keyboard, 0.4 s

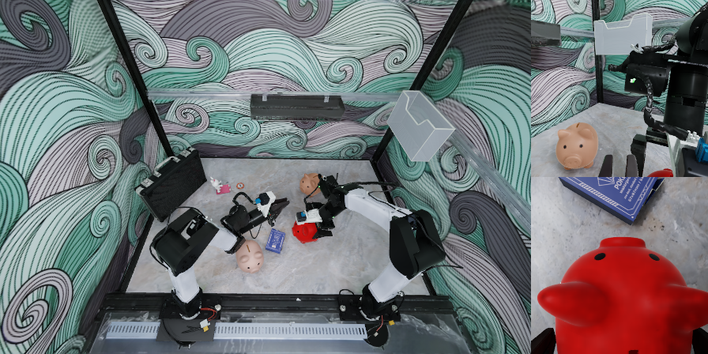R 199 785 427, -39 92 0, -19 -8 98, 95. L 83 655 450, 86 -16 48, 49 0 -87, 8. Camera 868, 1 75 66, 100 -2 0

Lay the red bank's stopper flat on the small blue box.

R> d6 r79 s7 k5 e5 j3 x41
